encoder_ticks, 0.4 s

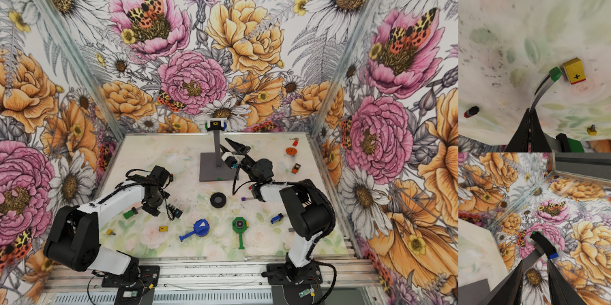R joints 24 102 47 76 -24 -40, 403 -50 293, 61 72 34, 32 -61 72, 35. L joints -19 85 52 -52 -5 99, 247 234 55, 12 6 -99, -88 47 -8, 5. Camera -140 -58 887, 64 -1 -77, -1 -100 0
2320,3210,2583,2914,1770,1592,35,1837,3019,2636,1461,1986,3176,5

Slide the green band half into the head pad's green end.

2320,3210,2583,2914,1770,1592,35,1750,2911,2660,1663,1829,2877,0
